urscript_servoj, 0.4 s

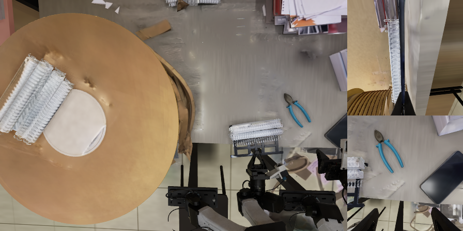R joints -6 55 42 -48 -5 -10, 238 -238 131, 49 4 -87, 10 -100 1, 75. L joints -83 128 29 61 -83 54, 199 -26 21, 100 2 -7, -7 5 -100, 3. Camera 451 210 917, -11 10 -99, -1 -99 -10
servoj([-0.0969, 0.9543, 0.7317, -0.8437, -0.0841, -0.1794]) # right
rq_move(52) # right
servoj([-1.4531, 2.2403, 0.5042, 1.0608, -1.4535, 0.9464]) # left
rq_move(248) # left

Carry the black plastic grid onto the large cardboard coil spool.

rq_move(50) # right
servoj([-1.4540, 2.1930, 0.4983, 1.0521, -1.4658, 0.9505]) # left
rq_move(255) # left
